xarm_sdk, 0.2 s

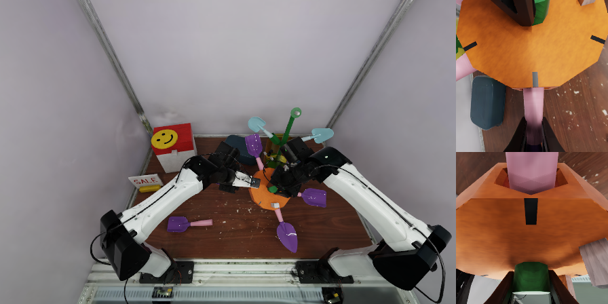R 245 -106 230, 13 36 -92, -56 -75 -37, 32. L 281 17 220, 27 -52 -81, -87 24 -44, 18. Camera -49 63 800, 64 1 -77, 0 -100 -1
right.set_servo_cartesian([245.0, -105.9, 229.6, -158.4, 5.9, -34.3])
right.set_gripper_position(292)
left.set_servo_cartesian([281.4, 17.3, 219.9, -151.7, -22.9, -117.1])
left.set_gripper_position(163)

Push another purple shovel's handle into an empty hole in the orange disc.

right.set_servo_cartesian([245.6, -103.8, 232.2, -157.5, 6.0, -33.8])
right.set_gripper_position(0)
left.set_servo_cartesian([280.7, 20.8, 220.5, -151.7, -22.6, -117.2])
left.set_gripper_position(338)
